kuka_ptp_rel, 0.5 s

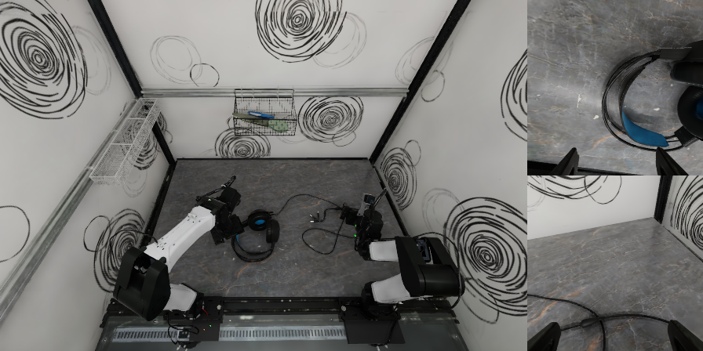R joints -2 85 15 49 6 7, 363 -339 98, 92 -15 -35, -19 -98 -9, 92. L joints -26 80 59 -61 3 -49, 228 182 119, 10 -12 -99, 39 -91 15, 65. Camera -131 59 899, 65 0 -76, -1 -100 0

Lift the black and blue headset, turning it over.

L: PTP_REL {A1 -0.04, A2 -0.02, A3 -0.02, A4 -0.14, A5 -0.20, A6 0.19}
L: GRIP(64.2)
